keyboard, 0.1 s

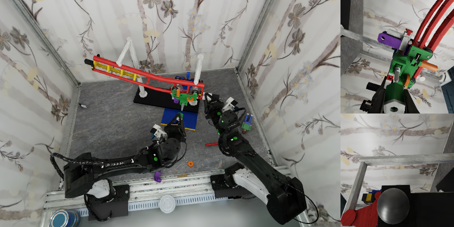R 154 668 478, -30 0 95, -3 100 0, 19. L 26 670 369, 23 4 97, -31 -94 11, 25. Camera 961, -2 86 51, 100 2 0

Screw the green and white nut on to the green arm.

R> x15 L> x15
